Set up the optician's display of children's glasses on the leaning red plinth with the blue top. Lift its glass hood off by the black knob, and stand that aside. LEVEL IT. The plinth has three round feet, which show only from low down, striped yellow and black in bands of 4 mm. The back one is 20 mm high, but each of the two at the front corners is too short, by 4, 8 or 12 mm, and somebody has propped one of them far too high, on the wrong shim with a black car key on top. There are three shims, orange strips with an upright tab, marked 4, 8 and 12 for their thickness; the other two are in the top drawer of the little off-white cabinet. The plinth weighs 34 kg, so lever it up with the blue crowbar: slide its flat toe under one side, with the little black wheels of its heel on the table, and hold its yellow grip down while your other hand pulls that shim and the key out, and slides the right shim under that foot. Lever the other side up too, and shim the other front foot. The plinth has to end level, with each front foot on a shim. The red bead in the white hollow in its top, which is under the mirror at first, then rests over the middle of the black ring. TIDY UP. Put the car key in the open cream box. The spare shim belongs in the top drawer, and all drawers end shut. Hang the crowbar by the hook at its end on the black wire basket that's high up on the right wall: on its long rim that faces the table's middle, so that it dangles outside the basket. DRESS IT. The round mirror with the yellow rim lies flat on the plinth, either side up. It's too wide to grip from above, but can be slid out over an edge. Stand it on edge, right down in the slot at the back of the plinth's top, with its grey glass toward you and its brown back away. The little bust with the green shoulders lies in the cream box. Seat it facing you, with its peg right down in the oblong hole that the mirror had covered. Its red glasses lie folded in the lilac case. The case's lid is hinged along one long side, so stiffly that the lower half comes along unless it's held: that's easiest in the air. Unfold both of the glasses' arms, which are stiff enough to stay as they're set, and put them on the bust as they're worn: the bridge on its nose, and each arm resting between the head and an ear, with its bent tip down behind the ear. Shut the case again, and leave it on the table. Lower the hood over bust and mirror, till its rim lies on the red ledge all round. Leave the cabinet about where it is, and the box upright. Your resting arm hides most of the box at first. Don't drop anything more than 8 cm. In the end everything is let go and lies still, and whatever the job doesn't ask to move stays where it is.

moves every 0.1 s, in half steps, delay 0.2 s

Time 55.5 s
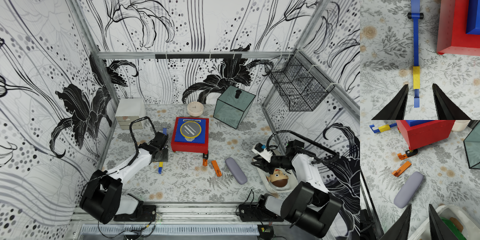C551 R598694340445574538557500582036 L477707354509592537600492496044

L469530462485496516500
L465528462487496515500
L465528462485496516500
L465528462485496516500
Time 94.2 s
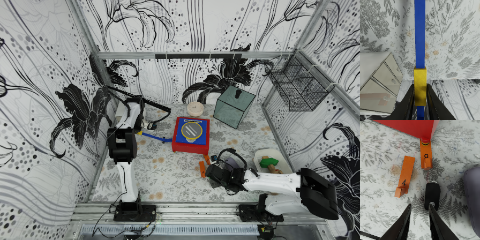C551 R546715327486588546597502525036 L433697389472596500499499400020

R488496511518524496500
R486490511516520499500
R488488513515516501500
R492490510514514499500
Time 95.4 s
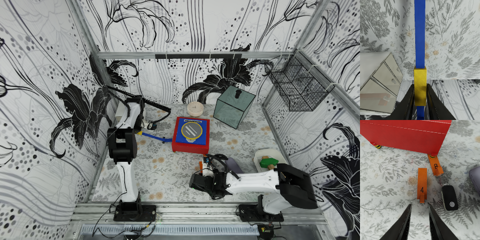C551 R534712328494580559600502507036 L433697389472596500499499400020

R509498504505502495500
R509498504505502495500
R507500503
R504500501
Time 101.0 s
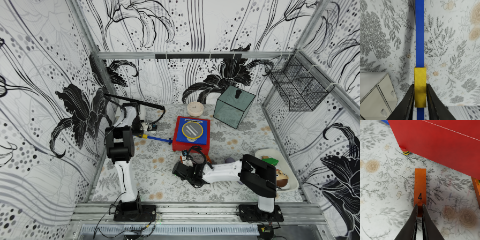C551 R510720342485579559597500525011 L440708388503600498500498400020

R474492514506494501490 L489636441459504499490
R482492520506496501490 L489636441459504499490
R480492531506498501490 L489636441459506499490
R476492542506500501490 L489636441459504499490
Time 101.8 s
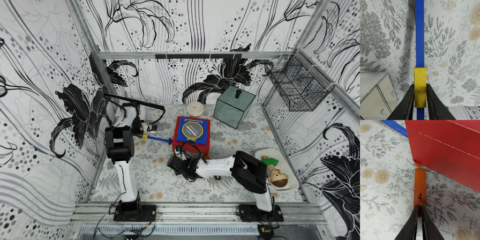C551 R501720349480580557595501532011 L440708388503600498500498400020

R481494547506500499490 L489636441459506499490
R487496534506500499490 L489636441459504499490
R492496520506500499490 L489636441459504499490
R496496511505500497490 L490626445461506500490
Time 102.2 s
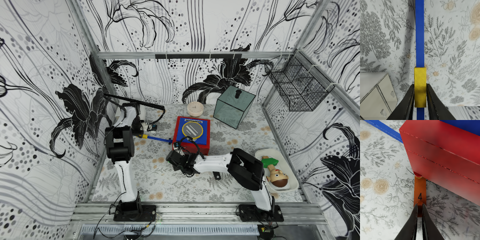C551 R498720355480579558595501532011 L440708388503600498500498400020

R496496509506500499490 L493616450464506502490
R496496509506500499490 L496604454466506505490
R496496509506500499490 L497596458469506507490
R496496509506502499490 L498588462471506508490
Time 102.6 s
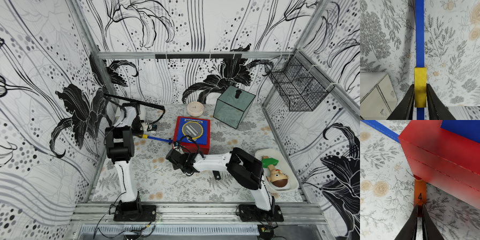C551 R498720356480579557595501532011 L440708388503600498500498400020

R496496509 L499588465471506506490
R497496507 L497588468473504506490
R501496504 L494588471473504506490
R501496504 L493580477476504503490
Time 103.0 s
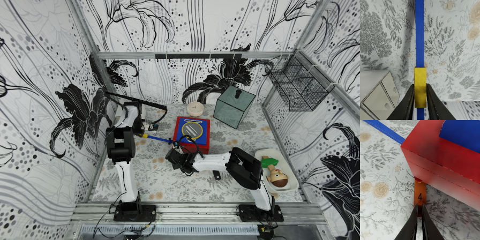C551 R498720356480579558595500532011 L441706388498600499500498400020

R501496504 L493570485482504504490
R501496504 L492560490484504503490
R501496504 L492550493489504504490
R501496504 L495530497491504514490
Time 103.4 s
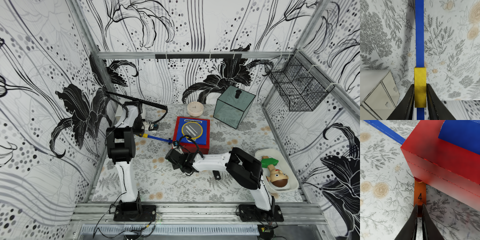C551 R498720357480579558595500532011 L441705388497600498500498400020

R501496504 L500510500494504522490
R501496504 L502490502497504531490
R501496504 L502470508500504539490
R501496504 L501472506501502533490
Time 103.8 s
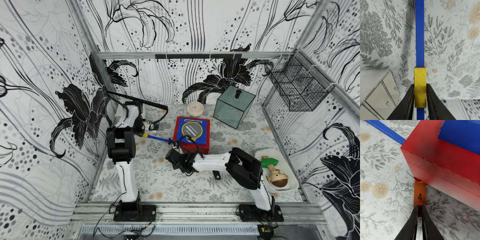C551 R498720357480579558595500532011 L441705389495600498500498400020

R501496504 L494482501501500522490
R501496504 L487494499499498515490
R501496504 L487498499498498511490
R501496504 L487498499498498511490
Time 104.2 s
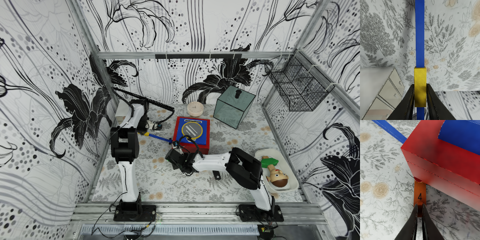C551 R498720357480579559595500532011 L443702390484599500497499400020

R500496502 L489498498498498511490
R500496502 L492498500500500508490
R500496502 L494500501
R500498502 L496500501
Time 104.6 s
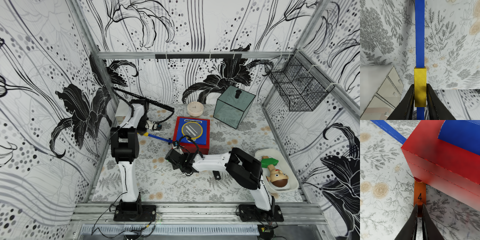C551 R498720357480578559595500532011 L442702389481598499498499400020

R500496502
R500498502
hold
hold
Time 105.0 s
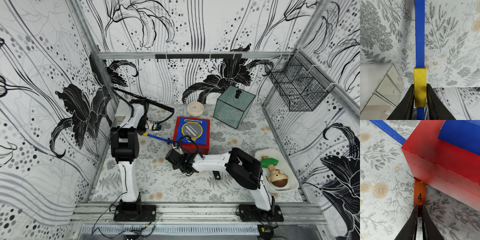C551 R498720357480578559595499532011 L441701389479598499498499400020

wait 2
R500498502500500500525
R500498502500500500525
R500498500500500500520
R496506489492496502500
R492510483490494502500
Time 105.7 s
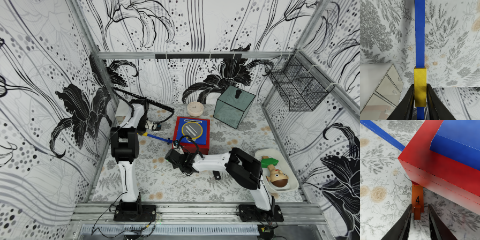C551 R498719358482576563595498530034 L441701389478598499498499400020

R492510483490492502500
R494498481490494502500 L488500501
R498486480492494500500 L472500502
R505450474496494499520 L456498503
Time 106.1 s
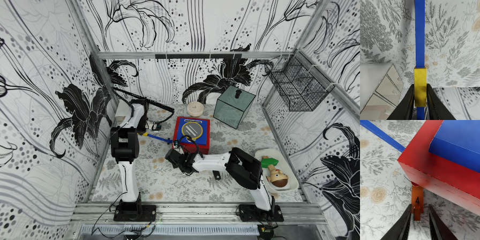C551 R498718359482576563595498530034 L441701389478598499498499400020

R506412470500494498520 L443498502
R509396467516482486511 L438464499500500492490
R509396465529468473500 L440432496499500484490
R517420466542460458500 L485416466498490472490
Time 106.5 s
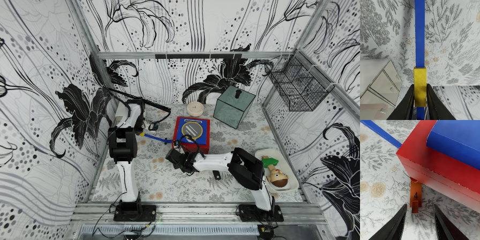C551 R500715356483578560595496532054 L435701389478598498499498400020

R530446467548456447500 L532418430494482462490
R539458471551456442500 L579436393488476455490
R534450476554454446500 L605432381490470453490
R524434480555454449500 L620430384494464454490
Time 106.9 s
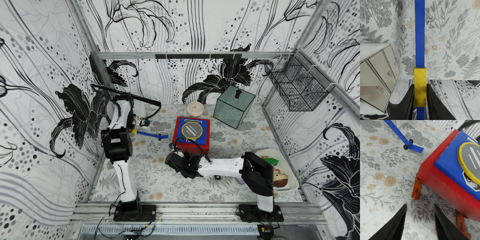C551 R501705351482570569584474548054 L427694387485599496506497400020

R519426482557454453500 L630436390496462454490
R514426481557454453500 L652456400495464450490
R516430480557452453500 L682470404496470442490
R516432478557452453500 L713482416498478435490
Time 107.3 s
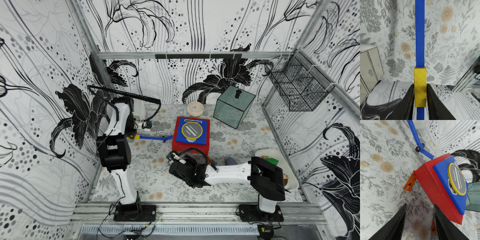C551 R505700347481557580559442556054 L435687371493599491524493403020

R513430477555452453500 L742496426499484427490
R509426476556452455500 L767508437501492418490
R507426474556452457500 L788514440500500406490
R507432476553456460500 L808514438500508396490
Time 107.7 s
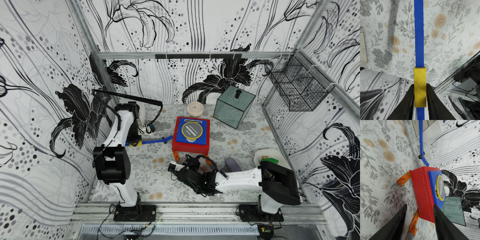C551 R509695343472543586526418550054 L442685359488599491548498412020

R505436474549458463500 L834518428503510389490
R500444480539466473500 L859520419504510385490
R496452482529474482500 L887524407505508380490
R493464485519482492500 L894524403505508380490
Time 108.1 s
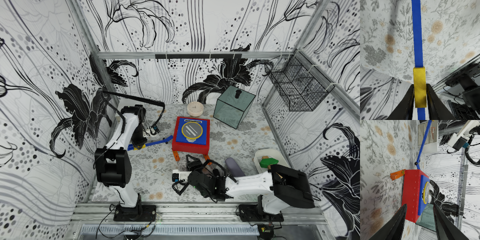C551 R512688340462531587496405532054 L446687356488599489557498418020

R493476487510486498500 L902526400507506378490
R495484487505490503500 L902526400507506378490
R496486489503492503500 L902524400507506378490
R496486489501494506500 L902524400507506378490
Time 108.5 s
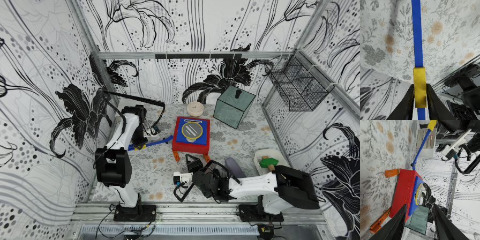C551 R512685340458526587487404523054 L447687356488599489558498418020

R497488488501494506500 L902524400507506378490
R498488490501496506500 L902524400507506378490
R499494494 L902526400507508378490
R498498498 L902524400507506378490
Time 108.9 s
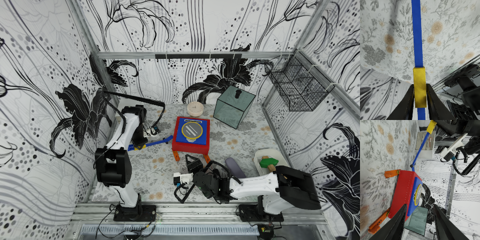C551 R511684339456525586487403522054 L447687356488599489558498418020

L902526400507506378490
L902524400507506378490
L902524400507508378490
L902524400507508378490
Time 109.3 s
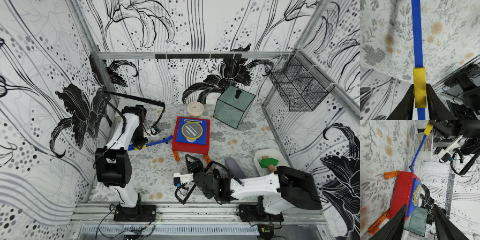C551 R511683338455524586489403521054 L447687356488599489558498418020

L902524400507508378490
L902524400507508378490
R500500500 L500500500500500500490
hold
L508500500
L514498499501502494490
L516494497502502491490
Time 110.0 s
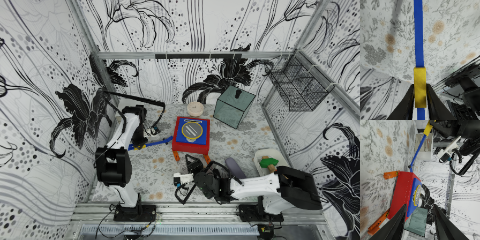C551 R511683338454524586489403521054 L446687356486599489558499418020

L516494497502502491490
L516494497502502491490
R502502500 L501496487505502487490
R502504500498498500500 L487496478508502482490
R502504500 L473496471518504468490
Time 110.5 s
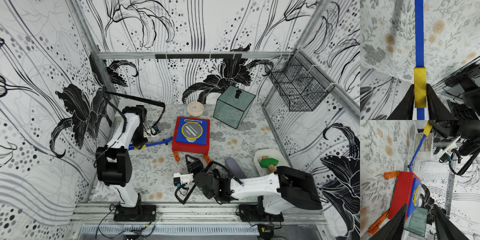C551 R511683338454524586489403521054 L446688356486598489558499418020

R502504500 L467492470525506456490
R504502499 L476490485534506450490
R504502499 L488490503540506447490
R504502501 L507492513544508446490
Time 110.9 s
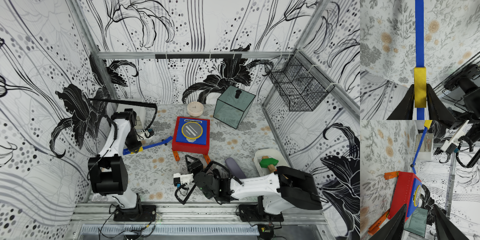C551 R511683338454525585488403522054 L442688351502600495559495419020

R504502501 L516492515545506443490
L563492509531508453490
L607490504517510464490
L643490498504512472490
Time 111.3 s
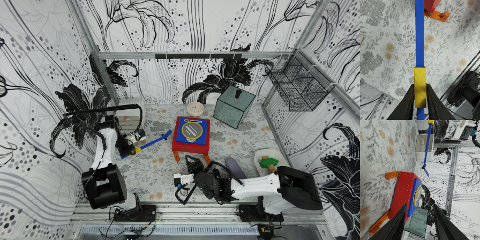C551 R511683338454525585488403522054 L442687349525596510557494418020

L652492492495504478490
L641496490490494482490
L635498492486488484490
L632500494484486485490
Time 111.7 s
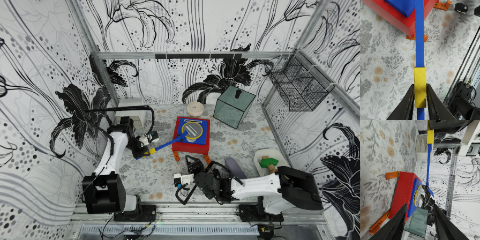C551 R511683338453525585488403522054 L465687347541591508544488411020

L632500496484486485490
L621502501485486487490
L612502509485484487490
L584496519492484490490
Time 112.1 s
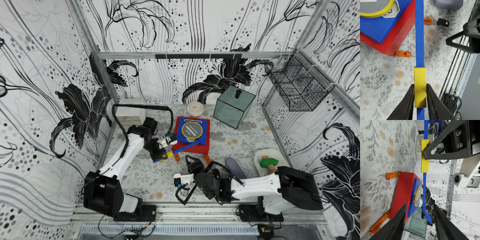C551 R511683338453525585488403522054 L485687342545589500540480411020

L563488525498484490490
R491504516 L535486529502486491490
R482508532 L518488529505488493490
R472512551 L510490527505490493490
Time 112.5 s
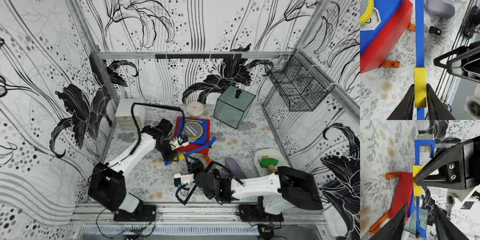C551 R511683338453525585488403522054 L499688340547588492540471413020

R459514558 L509492525505492495490
R453506557 L507492525505494495490
R452500553505496503500 L507492525507494494490
R460494535505496503500 L507494523505494495490
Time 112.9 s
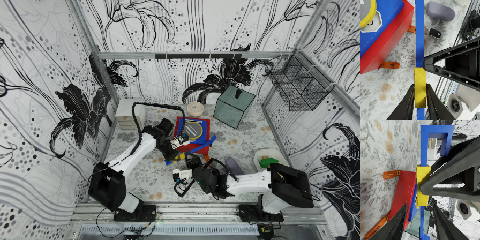C551 R510687345456527585487404524054 L501688340548587493543470415020

R469492519505496503500 L505494515505496497490
R479490507505496503500 L502496510
R483492506 L499498506
R485494507
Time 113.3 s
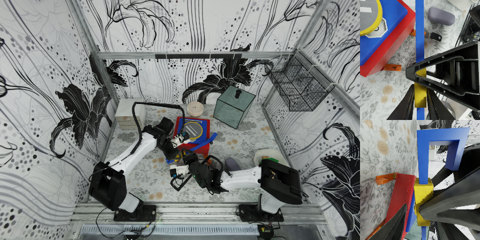C551 R506688350455527585488404524054 L502687342550587496544471415020

R485496507
R487496507502498500460
R493496506502500500460
R494496501500498500471
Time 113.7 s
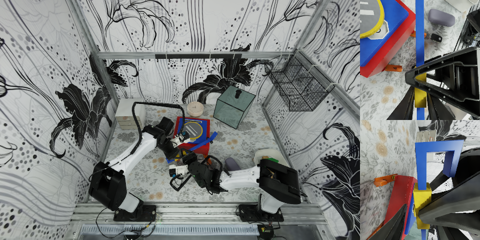C551 R505687350454525585489403523045 L502687343550586497544471415020

R498502498500498500489
R498502498500498500489
R500502498500500500489
hold
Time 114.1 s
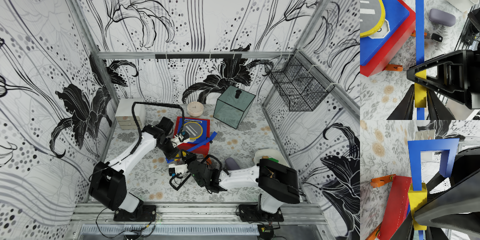C551 R504687351454525585489403522019 L502687343550587497544471415020

hold
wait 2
L500500500500500500527
L500500500500500500527
L502500498500500498520
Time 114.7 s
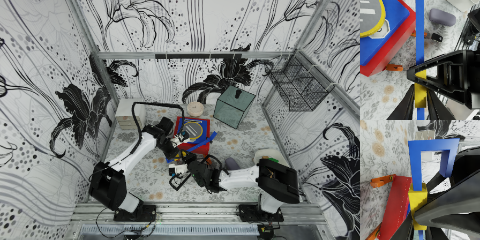C551 R504687351454524585489403522019 L502687343550587497544472415020

L505498495
L505498495
L505498495
L499490496
L495480495
L479454498
L465430501500502498500
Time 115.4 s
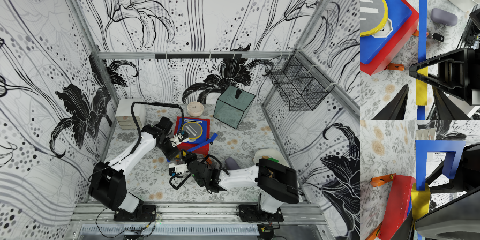C551 R505687351455525586489403522018 L501687344549587498545472415044

L467438501
R509494504501502504490 L472464522505512495496
R521492510501506506490 L471496539505522497500
R525490511502506508490 L472510551505522497500
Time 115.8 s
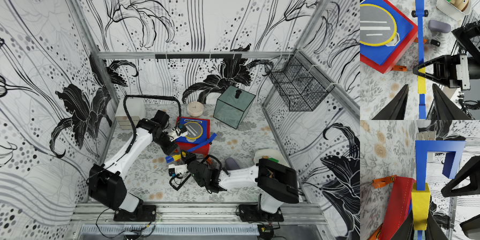C551 R504687351453525585489403523018 L500677346553585500544473414044

R543480519501510516490 L483524563507526496500
R560466530503516526490 L491534563511530494500
R570454538503520534490 L497536570512530491500
R576446541504520540490 L498538576516530488500
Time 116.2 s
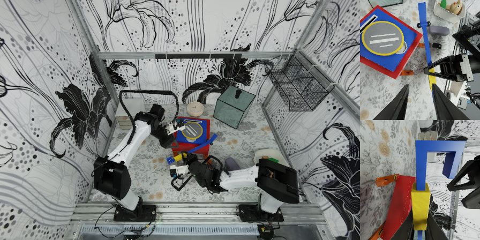C551 R507689351453526584489403523018 L498675356559581500533476409042

R580444540505520542490 L498536578516530488500
R586444541505520544490 L498534578518530488500
R562454530506516536490 L495528552512522491500
R562454530506516538490 L494530550510522492500
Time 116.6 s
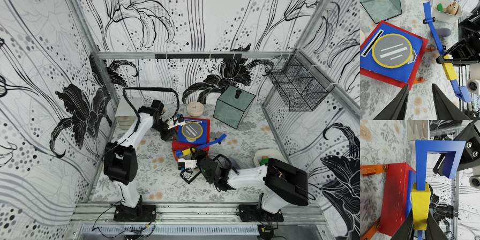C551 R518685356458520589503403523018 L500679369565576497518481403042

R566454531504516538490 L495532554510522492500
R584452537505518542490 L497536572512526489500
R568454530506516536490 L490540547505518493500
R563454527506514538490 L487540535503518495500
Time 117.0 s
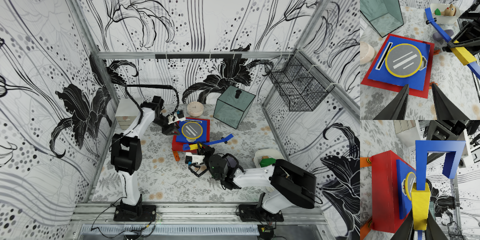C551 R526682360461515591516404522018 L502680378570571497507490401042

R566456529506514538490 L488534531503518495500
R581454534505516542490 L493532544505520493500
R565460527505516534490 L488536529499514496500
R562458523506514536490 L484540510492510500500
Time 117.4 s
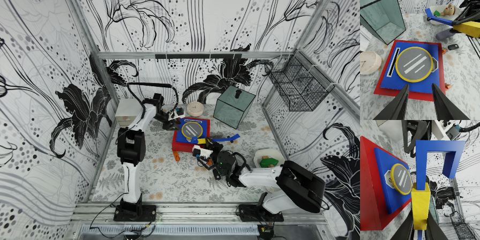C551 R538677366468508594533408519018 L504683389575567496495500400042

R567460525506514536490 L482534500490506502500
R584458531504516540490 L485528505492506502500
R568462522505514534490 L482530502490504502500
R562462522505512534490 L481534496487502505500
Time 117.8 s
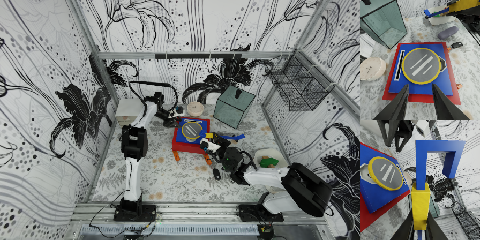C551 R548674371475504597547413515018 L504684394577564495489505401042

R564466523506512536490 L479534490485500505500
R580464530506514540490 L479532490485498505500
R564468521507512531490 L479530490485498505500
R561464520507510533490 L479532490485498507500
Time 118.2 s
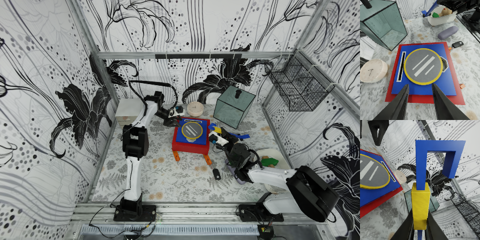C551 R558670376483500598559420510018 L505684395577563494487506401042

R564460521508510535490 L482530492487498507500
R580454530508514539490 L487522495491498506500
R562460522507512531490 L493510495
R556456523507510533490 L495506497
